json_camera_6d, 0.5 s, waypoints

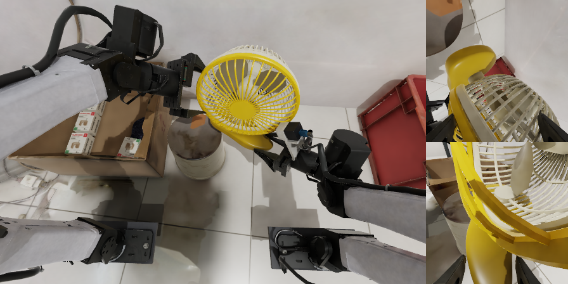R 139 4 521, -77 -39 51, 60 -73 34, 55. L -22 -121 465, 75 2 66, 14 -98 -13, 89. Camera 724, -1 -41 -91
{"right": {"position": [0.139, 0.004, 0.521], "rotation": [-0.245, -0.565, -0.788, 0.595, -0.729, 0.338], "gripper": 0.055}, "left": {"position": [-0.022, -0.121, 0.465], "rotation": [-0.644, -0.187, 0.742, 0.137, -0.982, -0.128], "gripper": 0.089}}

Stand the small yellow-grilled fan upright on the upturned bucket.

{"right": {"position": [0.067, 0.013, 0.521], "rotation": [-0.263, -0.537, -0.801, 0.458, -0.800, 0.386], "gripper": 0.016}, "left": {"position": [-0.101, -0.100, 0.475], "rotation": [-0.697, -0.088, 0.711, 0.034, -0.995, -0.090], "gripper": 0.089}}
